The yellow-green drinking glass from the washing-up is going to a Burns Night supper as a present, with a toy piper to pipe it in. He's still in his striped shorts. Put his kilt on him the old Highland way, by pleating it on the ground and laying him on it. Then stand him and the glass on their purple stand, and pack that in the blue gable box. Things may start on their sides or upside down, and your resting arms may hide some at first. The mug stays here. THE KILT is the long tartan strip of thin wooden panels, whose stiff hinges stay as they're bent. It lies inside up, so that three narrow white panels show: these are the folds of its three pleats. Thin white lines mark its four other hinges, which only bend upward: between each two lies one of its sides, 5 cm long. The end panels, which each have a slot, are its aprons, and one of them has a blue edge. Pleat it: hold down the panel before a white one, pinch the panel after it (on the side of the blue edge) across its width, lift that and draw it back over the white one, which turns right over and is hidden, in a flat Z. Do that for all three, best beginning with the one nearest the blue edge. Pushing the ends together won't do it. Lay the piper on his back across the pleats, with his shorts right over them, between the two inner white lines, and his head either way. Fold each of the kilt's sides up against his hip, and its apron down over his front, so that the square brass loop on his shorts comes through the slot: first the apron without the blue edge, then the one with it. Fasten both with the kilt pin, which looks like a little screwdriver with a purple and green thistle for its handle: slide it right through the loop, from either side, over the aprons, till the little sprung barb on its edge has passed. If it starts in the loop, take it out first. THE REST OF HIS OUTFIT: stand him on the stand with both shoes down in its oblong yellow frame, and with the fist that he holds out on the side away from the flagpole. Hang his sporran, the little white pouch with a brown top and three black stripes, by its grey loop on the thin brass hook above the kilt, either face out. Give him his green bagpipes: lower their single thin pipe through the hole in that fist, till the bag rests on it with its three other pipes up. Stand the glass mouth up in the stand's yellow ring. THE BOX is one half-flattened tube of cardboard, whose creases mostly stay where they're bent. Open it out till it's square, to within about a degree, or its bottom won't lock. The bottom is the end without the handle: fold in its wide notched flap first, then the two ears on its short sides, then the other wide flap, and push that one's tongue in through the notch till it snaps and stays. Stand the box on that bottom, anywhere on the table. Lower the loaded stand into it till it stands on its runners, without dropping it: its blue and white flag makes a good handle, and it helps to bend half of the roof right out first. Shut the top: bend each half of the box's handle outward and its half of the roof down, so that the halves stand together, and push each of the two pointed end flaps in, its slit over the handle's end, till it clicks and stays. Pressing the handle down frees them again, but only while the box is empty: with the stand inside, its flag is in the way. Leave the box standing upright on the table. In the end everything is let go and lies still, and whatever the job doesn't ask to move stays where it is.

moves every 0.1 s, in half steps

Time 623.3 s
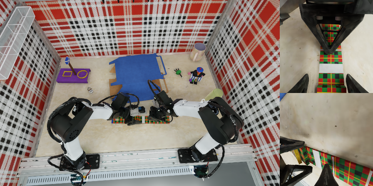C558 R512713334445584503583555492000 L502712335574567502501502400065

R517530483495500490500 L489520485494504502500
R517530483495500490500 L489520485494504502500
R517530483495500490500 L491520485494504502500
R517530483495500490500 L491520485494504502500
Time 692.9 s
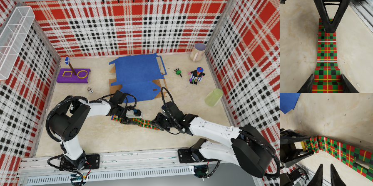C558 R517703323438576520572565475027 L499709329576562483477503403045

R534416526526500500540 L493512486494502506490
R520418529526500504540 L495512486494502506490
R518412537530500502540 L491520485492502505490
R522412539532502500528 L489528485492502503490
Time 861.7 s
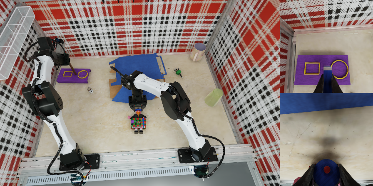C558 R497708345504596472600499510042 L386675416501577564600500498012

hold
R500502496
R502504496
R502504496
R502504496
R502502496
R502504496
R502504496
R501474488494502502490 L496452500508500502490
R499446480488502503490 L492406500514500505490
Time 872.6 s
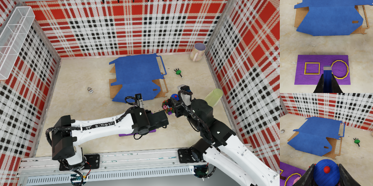C558 R542657342463537585591497541042 L498674327491577563599500514012

R491458511515500513490
R491460509515500513490
R491460509515500513490
R491460511515500513490
R493460512515500513490
R500500500500500500490 L500500500
R500500500
hold
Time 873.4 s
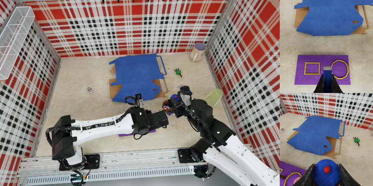C558 R542658342463538585591496541042 L498674327491577563599500514012

R498490504
R496484506506500504490
R496482506508500506490
R496480506508500506490
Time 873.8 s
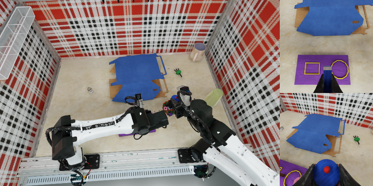C558 R542659341464540584591496541042 L498674327491577563599500514012

R496480508508500506490
R496480508508500506490
R496480506508500506490
R496480506508500506490 L504500500
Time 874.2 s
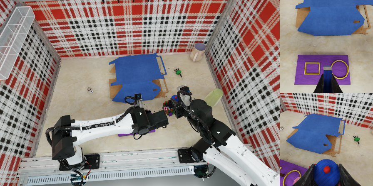C558 R542659341464540584591496541042 L497674327490577563599501514012

R496480506508500506490 L506500500
R496480508508500506490 L506502500
R496480508508500506490 L506502500
R496480506508500506490 L506502502
R496480506508500506490 L506502500
R496480506508500506490 L508502500
R496480508508500506490 L506502500
R496480508508500506490 L506502502
R496480506508500506490 L506502500
R496480506508500506490 L508502500
R496480506508500506490 L508502500
R498486506506500504490 L506502500
R498494502502500502490 L506502500
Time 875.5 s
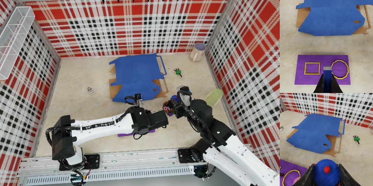C558 R542659341464540584591496541042 L497674327490577563599501514012

R500500500500500500490 L506502500
L508502500
R498492504 L508502502
R496486506506500504490 L506502500
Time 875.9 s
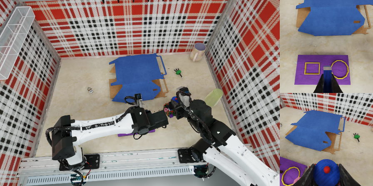C558 R543661341465543583591495541042 L497674327490577563599501514012

R496484506506500504490 L506502500
R496484506508500504490 L506502500
R496482506508500506490 L506502500
R496482506508500506490 L506502500
R494482506508500506490 L506502502
R494482506508500506490 L506502500
R496482506508500506490 L506502502
R496482508508500506490 L506502500
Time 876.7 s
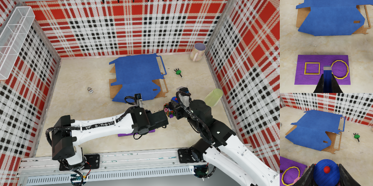C558 R543661341465543583591495541042 L497674327490577563599501514012

R496482508508500506490 L506502502
R496482508508500506490 L506502500
R494482506508500506490 L506502500
R494482506508500506490 L506502500500500498529
R494482506508500506490 L506502502500500498529
R496482508508500506490 L508500502502500496522
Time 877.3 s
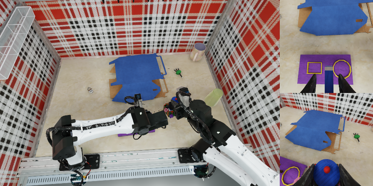C558 R543661341465543583591495541042 L496675327488577562599505514039

R496482508508500506490 L516498505503500490500
R496482506508500506490 L518498505503500490500
R494482506506500506490 L518496505503500488500
R494484506506500506490 L518498505503500488500
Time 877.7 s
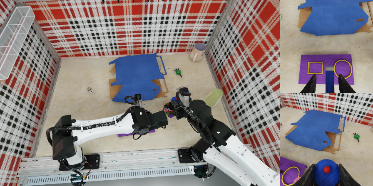C558 R543661341465543583591495541042 L496675327487577562599506513039

R496482506506500506490 L518498503505498488500
R496484506508500506490 L518498503505498488500
R496482506508500506490 L518498503505498488500
R496484506506500504490 L518498503505498488500
R496484506506500504490 L518498503505498488500
R496482506508500506490 L518498503503498488500
R496484506508500506490 L518498503503498488500
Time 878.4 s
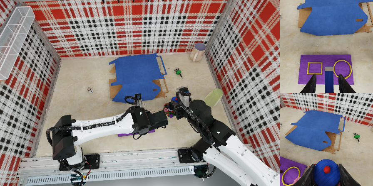C558 R543661341465543583591495541042 L496675327488577562599505513039

R496484506506500504490 L516498503503498490500
R496484506506500504490 L514498503503498490500
R496484506508500506490 L514498503503498490500
R496484506508500504490 L514498503503498490500
R496484506506500504490 L512498503503498490500
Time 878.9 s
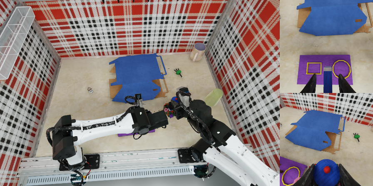C558 R543661341465543583591495541042 L496675327489577563599504513039

R496484506506500506490 L512498501502498492500
R496484506506500506490 L512498501502498492500
R496484506506500504490 L510498501502498492500
R494482506508500506490 L510498501502498492500
R496484506506500506490 L510498501502498492500
R496484506506500506490 L510498501502498492500
R496484506506500504490 L510498501502498492500
R494484506506500506490 L510498503502500492500
R496484506506500506490 L506498502
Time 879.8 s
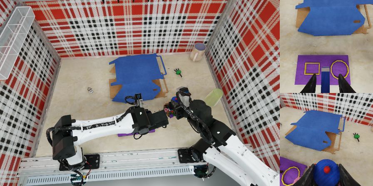C558 R543661341465543583591495541042 L498675327490577563599502514039

R496482506508500506490
R496484506508500504490
R496484506506500504490
R496484506506500504490
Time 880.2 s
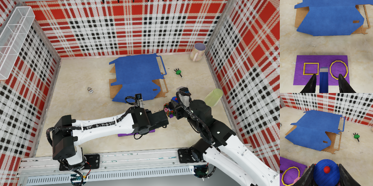C558 R543661341465543583591495541042 L498675328491577563599501514039

R496484506506500506490 L500496498
R496484506506500506490 L500494498
R496484506506500504490 L500494500
R494484506506498504490 L498494500
R494484506506500504490 L500494500
R496484506506500506490 L497454492504498498500
R496484506506500506490 L495412486506498496500
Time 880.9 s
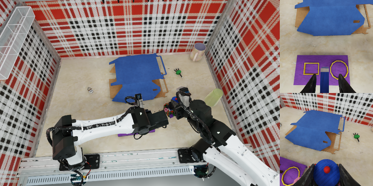C558 R543661341465543583591495541042 L498674327490577563599501514039

R496484506506500506490 L489392483506498496500
R494484506506498506490 L483392485506498496500
R494484506506498504490 L450432503490490507510
R494484506506498504490 L426466523475482514510
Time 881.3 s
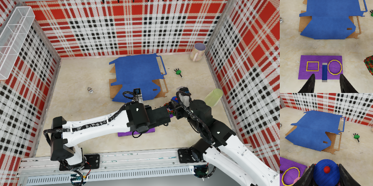C558 R543661341465543583591495541042 L497660327492577564599497516046

R494486504506498504490 L413492539465478516506
R494486504506498504490 L409514542459478517500
R494486504506498504490 L428526528459488517500
R494486506506498504490 L442536524459494509500
